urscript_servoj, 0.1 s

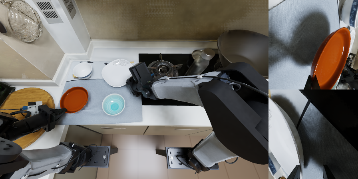R joints 37 105 53 2 -2 88, 349 42 33, 49 42 -77, -59 -49 -64, 36. L joints 67 85 39 -51 46 9, 186 354 63, 63 -36 -68, 59 -34 73, 3. Camera 39 10 554, 48 2 -88, 1 -100 -1
servoj([0.6478, 1.8370, 0.9230, 0.0434, -0.0397, 1.5363]) # right
rq_move(154) # right
servoj([1.1670, 1.4772, 0.6812, -0.8914, 0.8090, 0.1610]) # left
rq_move(246) # left

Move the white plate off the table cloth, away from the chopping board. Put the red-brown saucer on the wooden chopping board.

servoj([0.6426, 1.7887, 0.9251, 0.0508, -0.0437, 1.5238]) # right
rq_move(156) # right
rq_move(255) # left
